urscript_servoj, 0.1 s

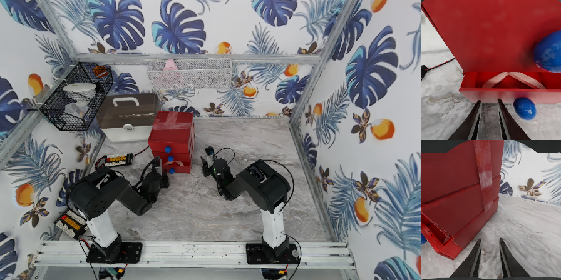R joints 36 113 39 59 6 2, 402 -36 85, 84 47 -26, 49 -87 0, 29. L joints -31 105 19 57 -26 -13, 350 175 39, 90 -5 -42, -5 -100 0, 30. Camera -120 -64 872, 63 0 -78, 0 -100 0
servoj([0.6270, 1.9719, 0.6833, 1.0324, 0.1115, 0.0277]) # right
rq_move(175) # right
servoj([-0.5454, 1.8248, 0.3394, 0.9999, -0.4466, -0.2308]) # left
rq_move(174) # left

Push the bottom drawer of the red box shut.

servoj([0.5976, 2.0177, 0.7828, 1.0350, 0.0747, 0.0212]) # right
rq_move(172) # right
servoj([-0.4950, 1.8831, 0.4291, 1.0419, -0.3954, -0.1818]) # left
rq_move(173) # left
